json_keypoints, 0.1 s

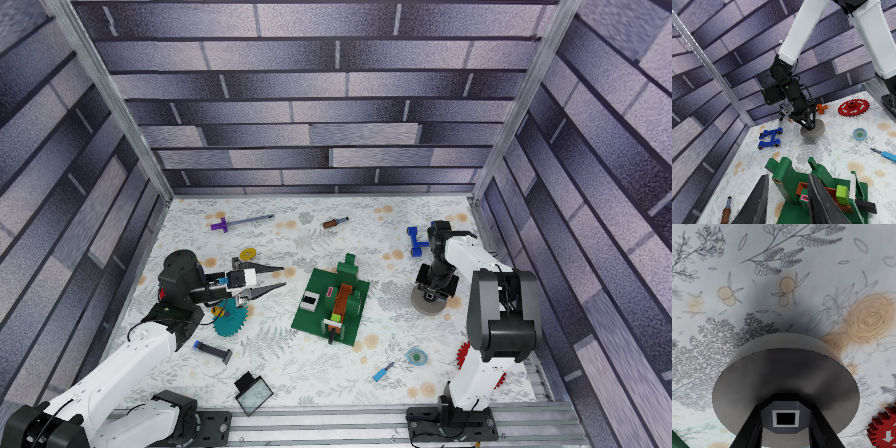R 306 -311 62, -4 1 -100, -45 -89 1, 34. L 236 81 294, 19 -98 -4, -88 -15 -45, 31. Camera -115 -36 903, 63 -1 -78, -2 -100 0
{"right": {"points": [309.9, -312.2, 182.2, 317.8, -287.3, 62.0, 293.5, -335.2, 62.5]}, "left": {"points": [213.0, 198.7, 299.0, 213.6, 77.2, 282.6, 258.1, 84.9, 305.4]}}

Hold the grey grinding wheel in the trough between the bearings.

{"right": {"points": [309.1, -312.2, 197.9, 313.6, -302.3, 78.0, 304.5, -320.2, 77.9]}, "left": {"points": [212.9, 198.8, 299.1, 213.5, 77.3, 282.8, 257.8, 84.9, 305.5]}}
